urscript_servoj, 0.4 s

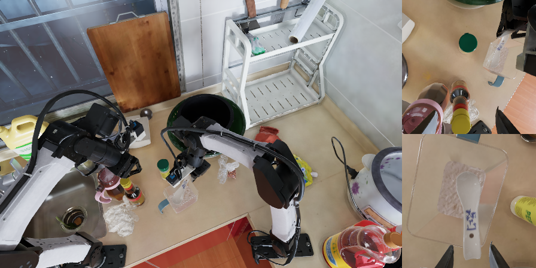R joints 44 110 89 -66 -17 -91, 232 -13 93, -18 25 -95, 71 71 5, 36. L joints -29 76 84 -80 12 9, 216 154 238, 18 -32 -93, -65 -75 13, 59. Camera -112 -47 875, 55 -2 -83, -5 -100 -1
servoj([0.7695, 1.9227, 1.5538, -1.1565, -0.2999, -1.5812]) # right
rq_move(156) # right
servoj([-0.5029, 1.3295, 1.4741, -1.4045, 0.2018, 0.1637]) # left
rq_move(91) # left

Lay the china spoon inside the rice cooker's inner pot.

rq_move(155) # right
servoj([-0.6571, 1.2017, 1.3786, -1.4255, -0.0810, -0.3339]) # left
rq_move(92) # left
